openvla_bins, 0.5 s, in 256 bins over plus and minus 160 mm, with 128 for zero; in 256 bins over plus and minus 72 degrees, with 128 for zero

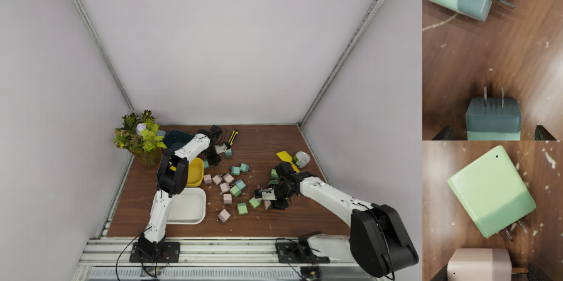R 280 299 750, -28 63 73, -1 -76 65, 63. L 14 114 900, 16 56 82, 42 71 -56, 65. Camera 799, -2 -64 -77

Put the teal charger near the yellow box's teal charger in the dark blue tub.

127 119 111 126 130 128 235 128 133 133 128 128 128 70
